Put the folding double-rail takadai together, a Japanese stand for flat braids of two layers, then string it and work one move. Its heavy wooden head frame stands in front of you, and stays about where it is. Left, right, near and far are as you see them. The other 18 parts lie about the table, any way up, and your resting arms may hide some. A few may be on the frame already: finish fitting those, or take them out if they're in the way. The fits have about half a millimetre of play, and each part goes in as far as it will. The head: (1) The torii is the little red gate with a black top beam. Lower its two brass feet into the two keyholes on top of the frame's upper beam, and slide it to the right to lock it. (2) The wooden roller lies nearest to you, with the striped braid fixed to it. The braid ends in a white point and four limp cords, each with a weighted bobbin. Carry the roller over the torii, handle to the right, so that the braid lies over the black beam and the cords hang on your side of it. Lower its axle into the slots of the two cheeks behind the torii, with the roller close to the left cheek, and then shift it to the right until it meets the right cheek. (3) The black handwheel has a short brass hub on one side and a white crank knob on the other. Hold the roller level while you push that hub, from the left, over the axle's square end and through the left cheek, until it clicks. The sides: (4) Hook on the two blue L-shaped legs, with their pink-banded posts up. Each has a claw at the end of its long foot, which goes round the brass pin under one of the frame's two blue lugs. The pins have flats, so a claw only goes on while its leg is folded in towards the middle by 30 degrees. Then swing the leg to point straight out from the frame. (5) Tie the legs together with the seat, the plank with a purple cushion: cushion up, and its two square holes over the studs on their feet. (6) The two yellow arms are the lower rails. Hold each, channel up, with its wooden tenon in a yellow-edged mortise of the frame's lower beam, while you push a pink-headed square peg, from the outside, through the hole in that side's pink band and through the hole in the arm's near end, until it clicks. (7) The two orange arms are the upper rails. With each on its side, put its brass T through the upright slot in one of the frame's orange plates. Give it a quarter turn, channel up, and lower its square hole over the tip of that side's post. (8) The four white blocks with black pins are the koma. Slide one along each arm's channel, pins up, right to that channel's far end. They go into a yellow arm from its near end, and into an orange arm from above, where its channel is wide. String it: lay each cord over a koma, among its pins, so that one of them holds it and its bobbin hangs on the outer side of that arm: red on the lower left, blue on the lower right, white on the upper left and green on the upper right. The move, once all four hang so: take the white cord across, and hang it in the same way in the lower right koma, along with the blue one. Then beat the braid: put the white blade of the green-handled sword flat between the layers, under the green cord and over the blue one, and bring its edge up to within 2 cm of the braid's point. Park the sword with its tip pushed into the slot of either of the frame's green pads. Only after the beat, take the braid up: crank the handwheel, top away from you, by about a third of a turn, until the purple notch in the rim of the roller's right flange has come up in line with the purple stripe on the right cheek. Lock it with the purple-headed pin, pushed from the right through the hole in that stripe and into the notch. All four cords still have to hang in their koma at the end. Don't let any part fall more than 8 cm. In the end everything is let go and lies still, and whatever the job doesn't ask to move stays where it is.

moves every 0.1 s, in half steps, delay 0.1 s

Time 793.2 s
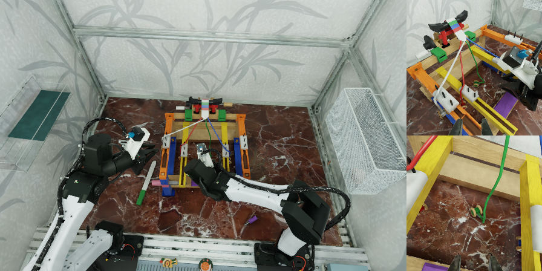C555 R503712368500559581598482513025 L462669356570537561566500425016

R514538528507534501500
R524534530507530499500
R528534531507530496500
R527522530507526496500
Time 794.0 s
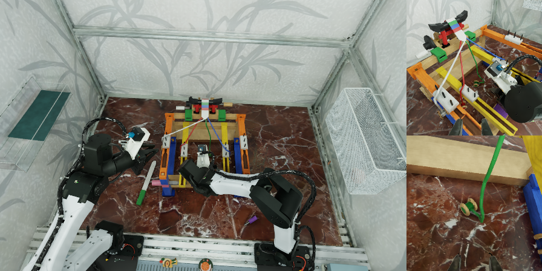C555 R506725375515560578598483495025 L462669356570537561566500425016

R513508527508508494500
R510500527508506494500
R513504527507504493500
R513506527507504493500
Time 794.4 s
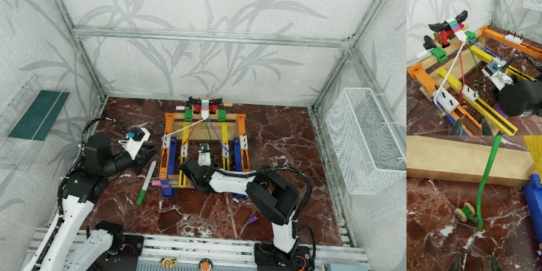C555 R507727378516560579598483493025 L462669356570537561566500425016

R510504521506504494500
R509506520506504494500
R510508518504504493500
R509506517504502493500
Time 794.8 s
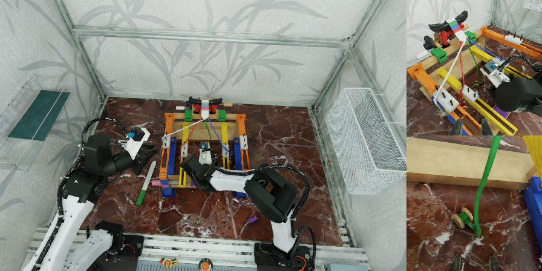C555 R508728380516559579598483493025 L462668356570537561566500425016

R507504516504502493500
R507500513504502496500
R507502510503502494500
R506502508503502494500
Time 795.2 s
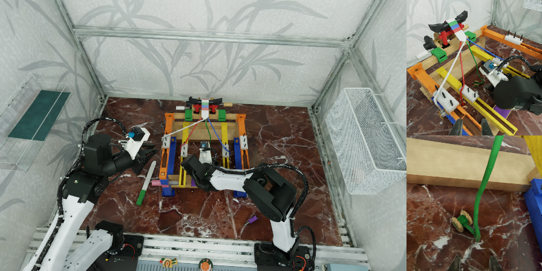C555 R508728381516558580598483493025 L462668356570537561566500425016

R507504507503502494500
R506504506503502494500
R506504506503504494500
R507506504500504494500
